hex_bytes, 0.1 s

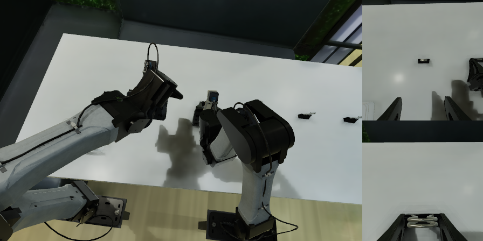R 152 700 406, 8 36 93, 100 0 -8, 46. L -47 550 328, 5 75 66, 100 1 -8, 57. Camera 712, 7 90 43, 100 -8 0

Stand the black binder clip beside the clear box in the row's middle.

8097FB8007F180C8025F28008008008008008005E0
